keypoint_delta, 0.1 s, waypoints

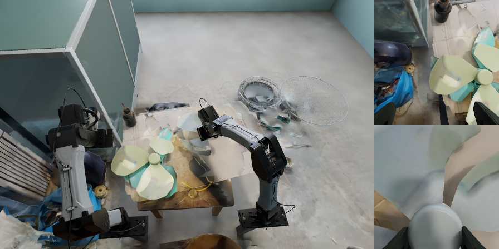R 89 904 561, -17 90 39, 91 -1 41, 59. L -348 682 396, -4 88 47, 100 0 7, 92. Camera 987, -1 83 56, 100 1 0

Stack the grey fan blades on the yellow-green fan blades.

R432448481523492523447493495 L500500500
